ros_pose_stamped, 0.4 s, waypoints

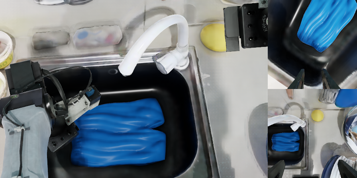R 273 -204 460, 48 -2 -88, -1 -100 1, 92. L 230 167 200, 24 -14 -96, -84 -53 -13, 33. Camera -74 39 971, 45 -4 -89, -10 -100 0
right_pose: {position: {x: 0.2731, y: -0.2037, z: 0.4599}, orientation: {x: 0.969, y: -0.003, z: 0.248, w: 0.008}}
right_gripper: {position: 0.0922}
left_pose: {position: {x: 0.2296, y: 0.1670, z: 0.2004}, orientation: {x: 0.863, y: -0.486, z: 0.140, w: 0.005}}
left_gripper: {position: 0.0325}

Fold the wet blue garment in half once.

left_pose: {position: {x: 0.1960, y: 0.0819, z: 0.0515}, orientation: {x: 0.714, y: -0.688, z: 0.123, w: 0.044}}
left_gripper: {position: 0.0314}
